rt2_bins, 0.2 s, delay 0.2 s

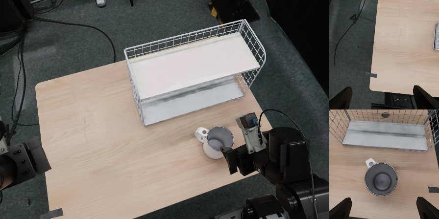R 193 -229 179, 71 7 -70, 10 -100 0, 92. L 274 276 318, 46 6 -89, 10 -99 -1, 91. Camera 59 30 812, 42 -14 -90, -32 -95 0

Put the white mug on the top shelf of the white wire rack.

0 136 128 119 129 127 128 1 128 128 128 128 129 128 1
